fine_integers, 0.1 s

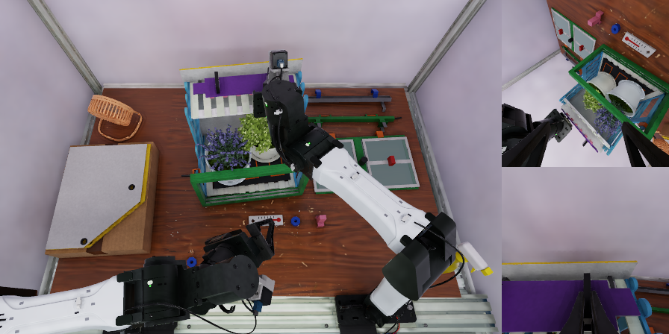R 484 -41 334, 97 9 -24, 9 -100 -1, 8. L 149 7 282, 67 -49 -56, -6 72 -69, 83. Camera 9 11 875, 42 0 -91, -2 -100 -1
48352,-4145,33362,-24244,-987,-18905,790,14905,731,28222,-4229,22820,-8916,8327

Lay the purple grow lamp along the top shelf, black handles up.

48228,-4092,32769,-23977,-997,-19203,0,14905,734,28223,-4235,22813,-8932,8424
